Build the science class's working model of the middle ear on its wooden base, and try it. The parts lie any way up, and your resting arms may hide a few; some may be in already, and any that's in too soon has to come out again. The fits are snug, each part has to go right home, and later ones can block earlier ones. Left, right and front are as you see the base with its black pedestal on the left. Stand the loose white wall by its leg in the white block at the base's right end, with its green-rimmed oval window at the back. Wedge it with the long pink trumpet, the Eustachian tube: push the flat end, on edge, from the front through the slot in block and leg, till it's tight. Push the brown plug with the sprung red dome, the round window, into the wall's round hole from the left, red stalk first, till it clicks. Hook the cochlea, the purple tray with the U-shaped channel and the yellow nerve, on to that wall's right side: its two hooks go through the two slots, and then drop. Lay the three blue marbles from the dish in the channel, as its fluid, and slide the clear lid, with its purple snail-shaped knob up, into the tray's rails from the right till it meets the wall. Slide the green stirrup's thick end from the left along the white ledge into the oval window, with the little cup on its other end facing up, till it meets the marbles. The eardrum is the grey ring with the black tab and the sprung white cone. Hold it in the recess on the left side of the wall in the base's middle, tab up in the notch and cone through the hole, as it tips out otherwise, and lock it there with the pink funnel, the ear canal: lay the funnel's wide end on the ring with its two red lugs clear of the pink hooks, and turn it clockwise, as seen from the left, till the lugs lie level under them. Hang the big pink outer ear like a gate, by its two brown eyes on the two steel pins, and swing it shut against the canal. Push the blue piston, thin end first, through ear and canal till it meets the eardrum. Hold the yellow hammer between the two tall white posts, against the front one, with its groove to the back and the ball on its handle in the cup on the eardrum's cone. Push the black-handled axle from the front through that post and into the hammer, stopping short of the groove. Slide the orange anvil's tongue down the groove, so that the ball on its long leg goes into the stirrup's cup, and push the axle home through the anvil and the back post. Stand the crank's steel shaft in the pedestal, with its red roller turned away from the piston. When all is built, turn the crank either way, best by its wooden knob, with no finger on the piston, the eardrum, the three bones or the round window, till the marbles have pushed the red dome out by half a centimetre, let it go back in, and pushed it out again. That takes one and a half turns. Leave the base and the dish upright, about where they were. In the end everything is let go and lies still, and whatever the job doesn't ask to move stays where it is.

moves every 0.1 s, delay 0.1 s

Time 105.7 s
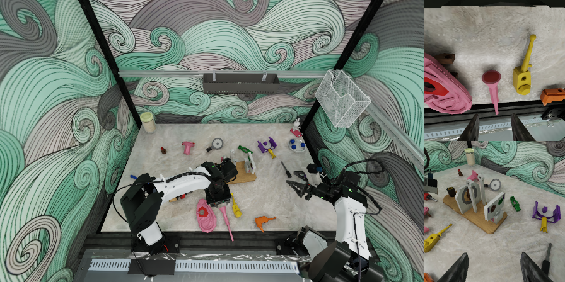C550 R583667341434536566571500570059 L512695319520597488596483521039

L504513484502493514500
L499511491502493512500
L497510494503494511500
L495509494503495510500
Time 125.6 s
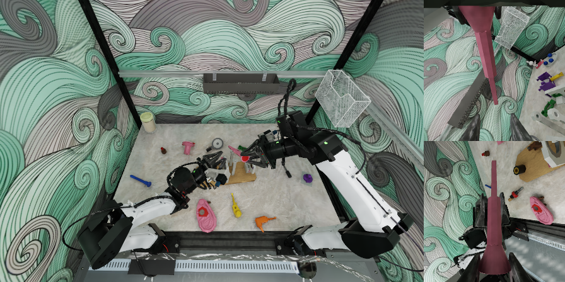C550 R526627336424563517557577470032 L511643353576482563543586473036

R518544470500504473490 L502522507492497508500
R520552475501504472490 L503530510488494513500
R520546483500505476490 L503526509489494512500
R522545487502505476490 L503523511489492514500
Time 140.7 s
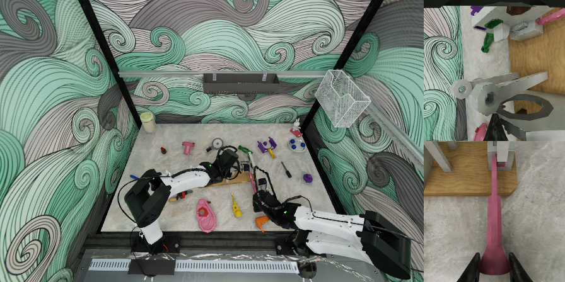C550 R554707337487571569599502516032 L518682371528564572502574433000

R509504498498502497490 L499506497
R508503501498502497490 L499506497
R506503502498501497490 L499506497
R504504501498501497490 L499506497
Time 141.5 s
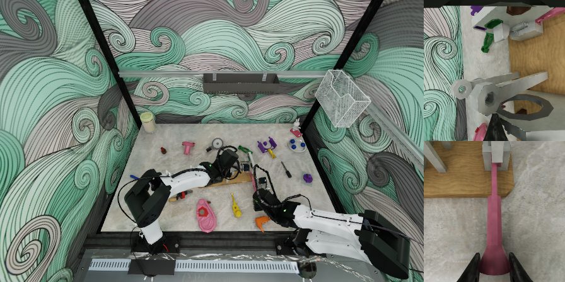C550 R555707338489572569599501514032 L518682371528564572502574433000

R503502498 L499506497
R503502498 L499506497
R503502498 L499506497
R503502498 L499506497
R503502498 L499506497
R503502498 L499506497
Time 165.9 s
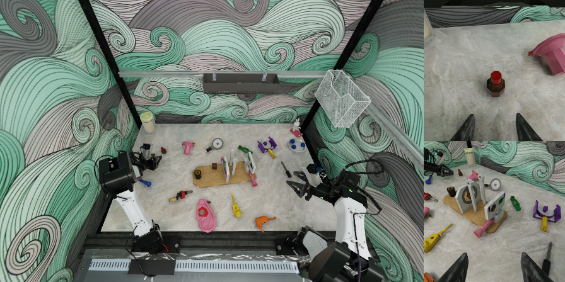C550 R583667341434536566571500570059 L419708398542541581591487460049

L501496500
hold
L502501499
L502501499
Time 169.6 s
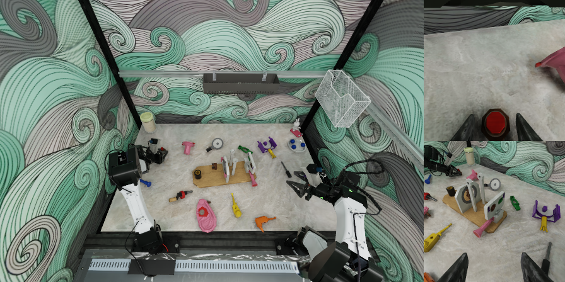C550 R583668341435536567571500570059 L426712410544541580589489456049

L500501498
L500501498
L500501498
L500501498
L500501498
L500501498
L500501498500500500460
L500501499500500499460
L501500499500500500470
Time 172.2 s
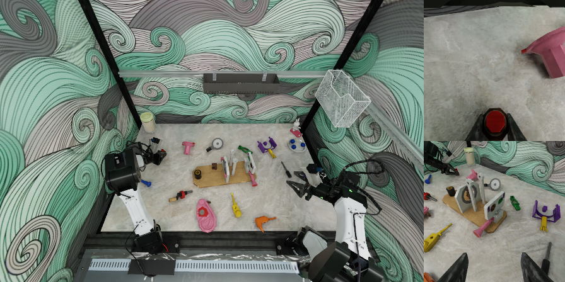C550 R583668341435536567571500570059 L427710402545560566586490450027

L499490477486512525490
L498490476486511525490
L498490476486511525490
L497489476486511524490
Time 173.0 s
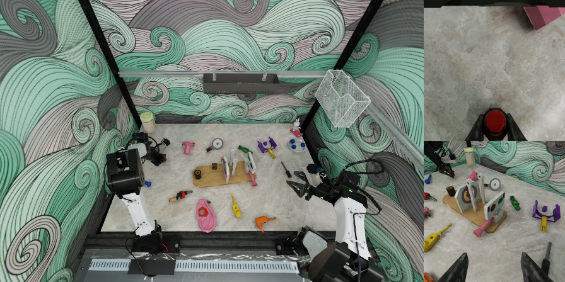C550 R583668341435536567571500570059 L429710391526590536573506432027

L494484476486511525490
L494484475486511525490
L494483475485511525490
L493483475485511524490
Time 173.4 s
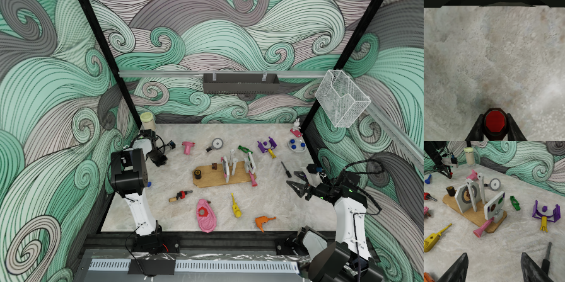C550 R583668341435536567571500570059 L429710387512597523565510425027

L493483475485511524490
L492485474484511524490
L493487472483511524490
L493489472482511524490
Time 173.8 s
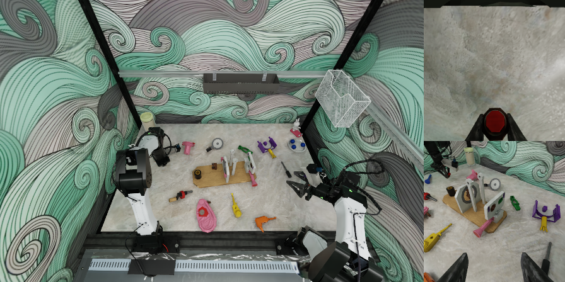C550 R583668341435536567571500570059 L430706382491599511552514416027

L493491471481511524490
L492493470481511524490
L492493470480511524490
L492492470480511524490
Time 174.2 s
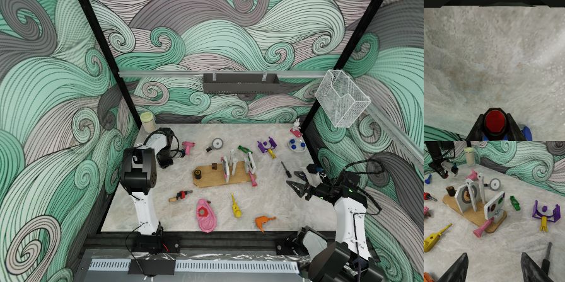C550 R583668341435536567571500570059 L432706376473596499540511409027

L494492474482510522490
L496492476483510521490
L495497481487507516490
L493501485490504512490
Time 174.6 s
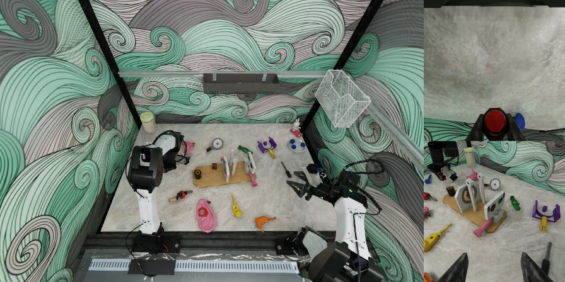C550 R583668341435536567571500570059 L434707372457590491529504404027

L491503488492502509490
L491503488493501508490
L492501488494501507490
L492502489495501506490
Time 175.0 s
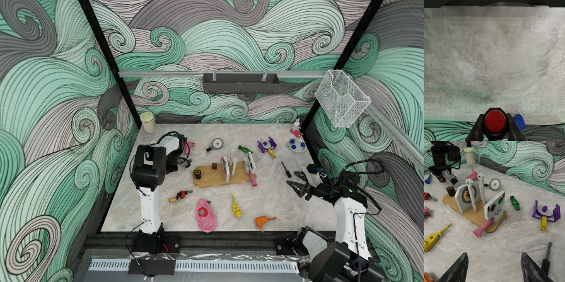C550 R583668341435536567571500570059 L434710371454588489528503404027

L492502489495501506490
L492504490495501506490
L493505490495501505490
L493502490495501505490
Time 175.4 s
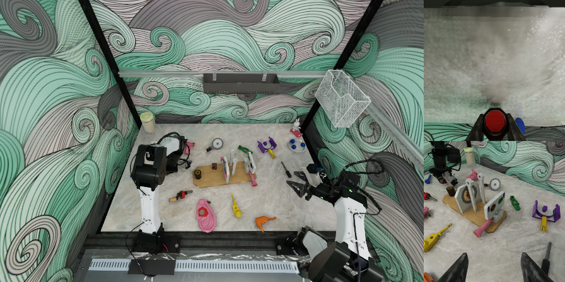C550 R583668341435536567571500570059 L433712371454588489527502404027

L493499491495501505490
L493499491495500505490
L493499490495500505490
L493499490495500505490
L493499490495500505490
L494499491495501504490
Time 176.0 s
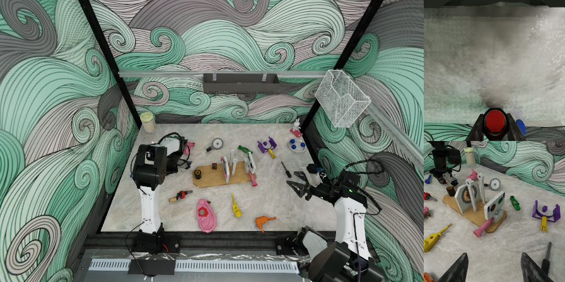C550 R583668341435536567571500570059 L433712371452587489527503404027

L496499491495501503490
L497499492496500502490
L497499492496500502490
L497499492496501502490
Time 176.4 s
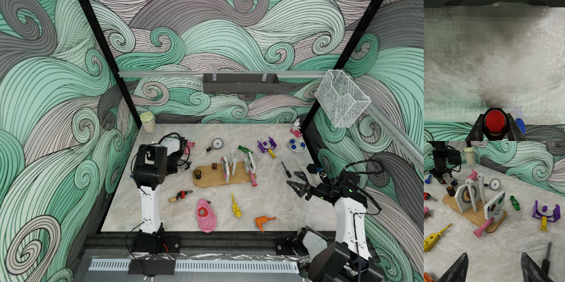C550 R583668341435536567571500570059 L432712370451586488528502404027

L498499494497501501490
L499500496
L499500496
L499500496
L499500496
L499500496
L499500496
L499500496
L499500496
L499500496
L499500496
L500500498499500500490
L500500499
hold
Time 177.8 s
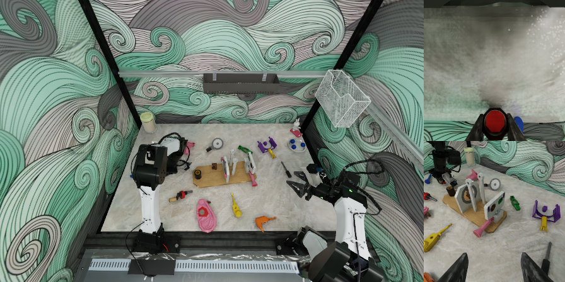C550 R583668341435536567571500570059 L432712369450586487528502404027

hold
L501501502501500499518
L501501502501500499518
L501501502501500499516
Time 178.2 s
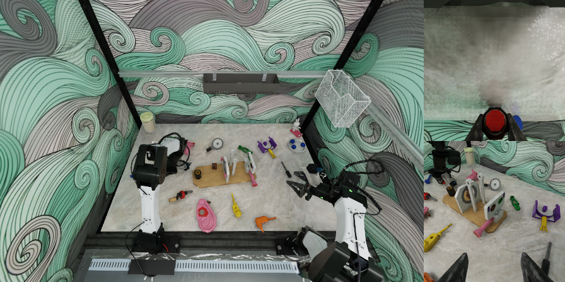C550 R583668341435536567571500570059 L432712369450585486528501404044

L501501502
L501501502
L501501502
L501501502
L501501502
L501501502
L501501502
L502501502
L502501502
L501501502
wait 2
L501501501
L502501501
L501501501
L501501501
L503497502
L506493502
L507489501
L509485501499500500500
L513478503
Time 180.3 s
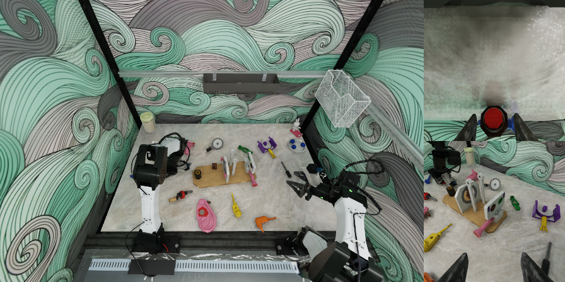C550 R583668341435536567571500570059 L433711368450585485527499404044

L514471506
L516467508503498499500
L516466507503497499500
L512475506505498492500
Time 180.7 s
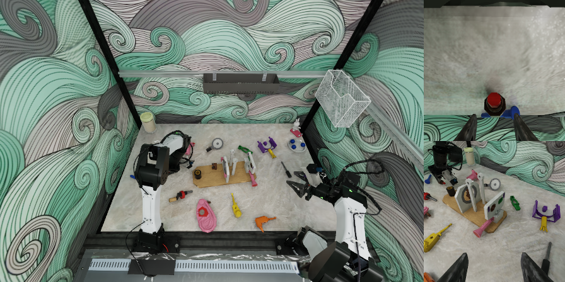C550 R583668341435536567571500570059 L437705371450585486525499403044

L507485504506500484500
L501489501507501478500
L497484503510501474500
L496479507513501472500
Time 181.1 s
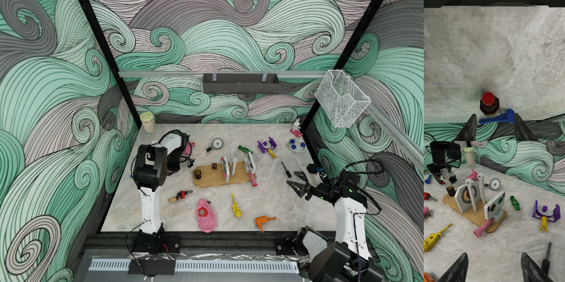C550 R583668341435536567571500570059 L437705368464592485526494404044

L498479508514502472500
L499482507514503472505
L500483506514503472505
L499482508514503473500
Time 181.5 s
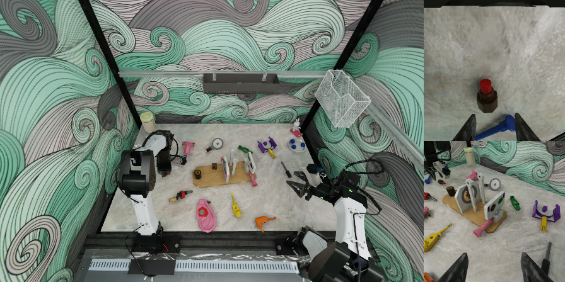C550 R583668341435536567571500570059 L433704366489599490526493404048

L499480510515502473500
L498480511515502476500
L498480510515502480500
L499480510514502484500
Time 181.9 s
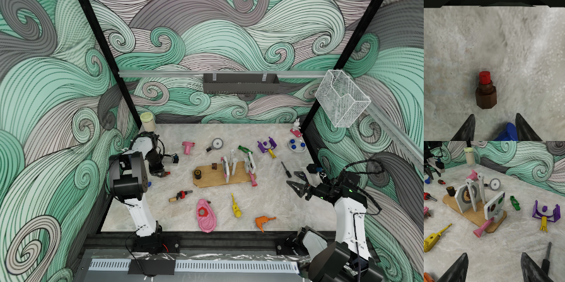C550 R583668341435536567571500570059 L430704366512599496526493404048

L502480510512502489500
L501480510511501492500
L499481509510500493500
L496481507509498494500
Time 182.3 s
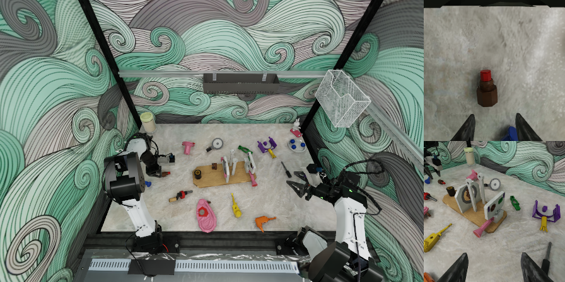C550 R583668341435536567571500570059 L429704366520598499525494403048

L494482507509498495500
L497482507508498496500
L500482508508499497500
L501482508508499498500
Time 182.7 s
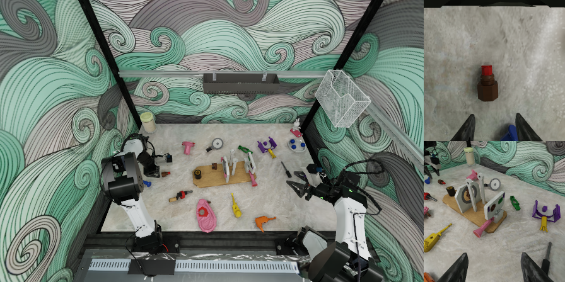C550 R583668341435536567571500570059 L427704366523597500526494404048

L501482508508499498500
L500482508507499498500
L500482508508499498500
L500484508507499499500
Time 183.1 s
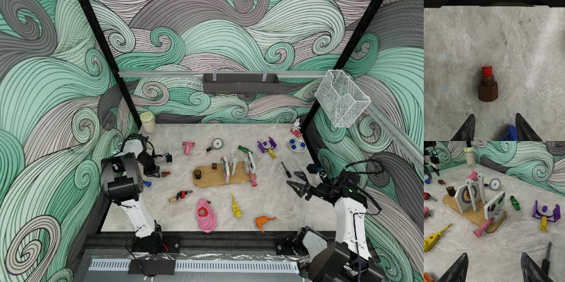C550 R583668341435536567571500570059 L428702366525597503527496404048

L500488507505500500500
L500494505
L499498504
L499499503
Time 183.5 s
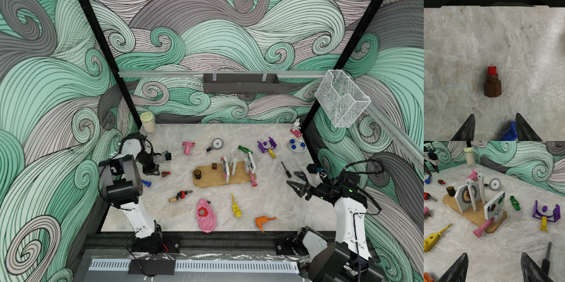C550 R583668341435536567571500570059 L428699367525597507527500404048

hold
hold
hold
L502510503501500500500
L505519506
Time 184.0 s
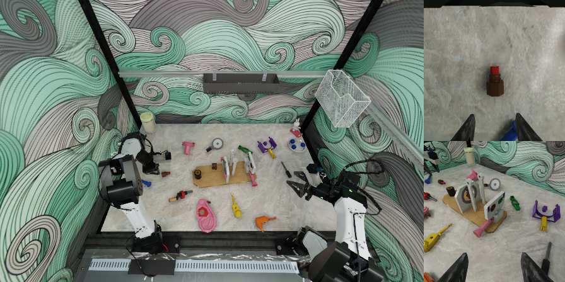C550 R583668341435536567571500570059 L427699368525597508527501404048

L505519505
L507525500
L509527497497499499500
L510529495496499499500
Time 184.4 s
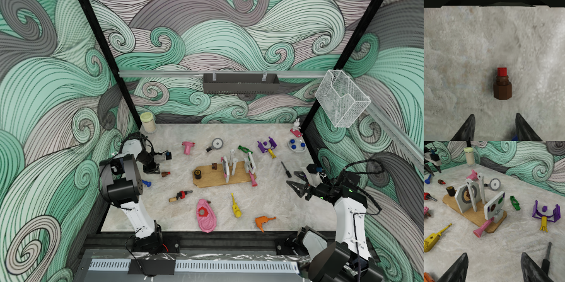C550 R583668341435536567571500570059 L427702370524596511526505404048

L508523496496498499500
L507521496496498499500
L506519496496498499500
L507521494496498499500
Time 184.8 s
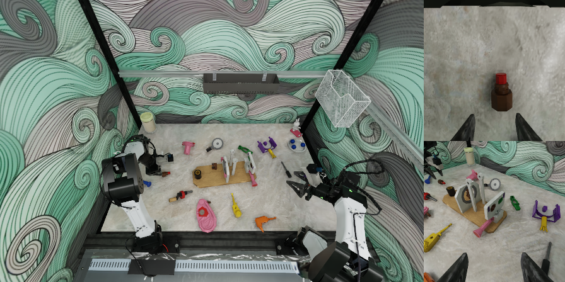C550 R583668341435536567571500570059 L429706370524596511526504404048

L507521493495498499500
L507521493495498499500
L507521494496498499500
L506518494496498499500
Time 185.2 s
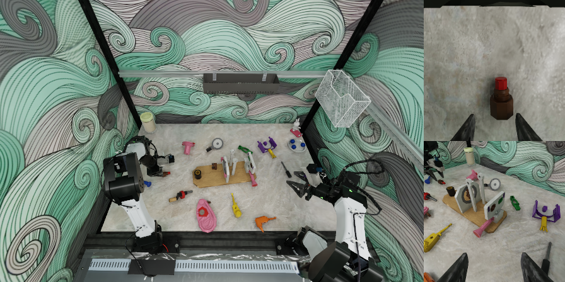C550 R583668341435536567571500570059 L430709370524596510527504404048

L506515493496499499500
L505513494496499499500
L505512494496499499500
L505512493495499499500
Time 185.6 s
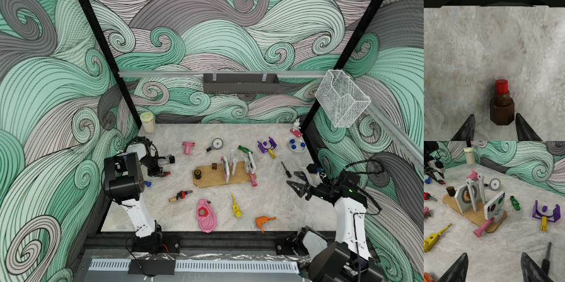C550 R583668341435536567571500570059 L430710370524596511527504404048

L505512493495499499500
L504510493496499499500
L502506495
L501502498
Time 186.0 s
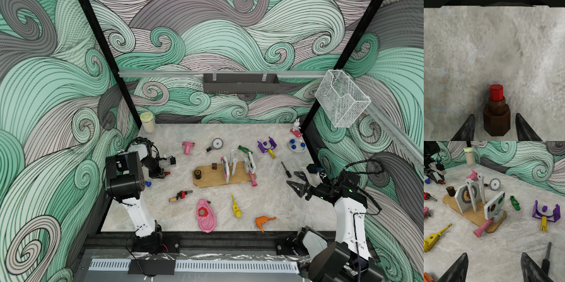C550 R583668341435536567571500570059 L431712369525597507527500404048

hold
hold
hold
L500500499500500500460
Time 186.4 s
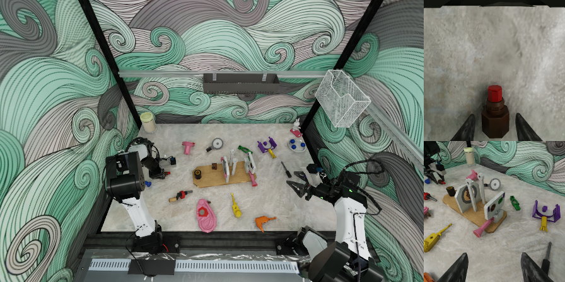C550 R583668341435536567571500570059 L431712369525597507528500404048

L500500499500500500460
L500500500500500500471
L500500500500500500473
L500500500500500500473
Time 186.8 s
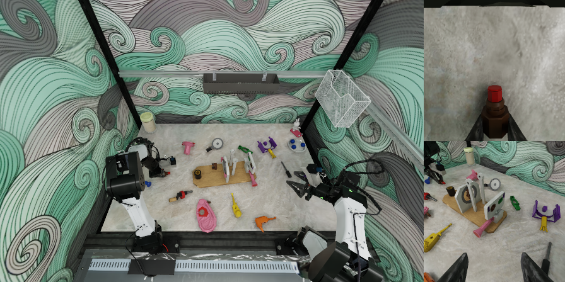C550 R583668341435536567571500570059 L431713369525597507528500404027

L500500499500500500473
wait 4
L500490499
L500481498499500500490
L500473499
L499465501
L507461495502499501490
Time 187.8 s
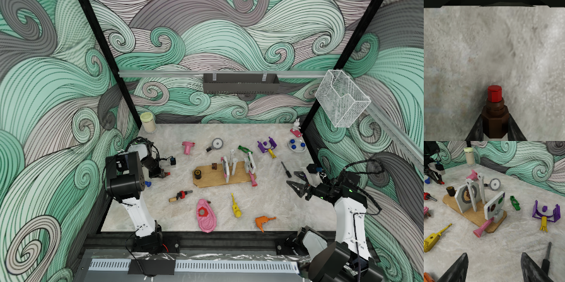C550 R583668341435536567571500570059 L431710367526597504528496404027

L515460484502498502490
L517466479501498502490
L518474472499497504490
L517480468497495507490
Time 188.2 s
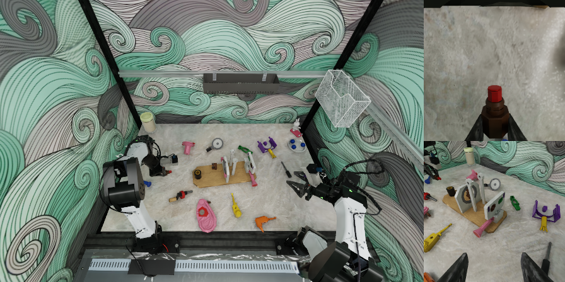C550 R583668341435536567571500570059 L437701363525597507528499404027

L517482464496495509490
L518483463498495513490
L516486464499495517490
L514489466499496518490
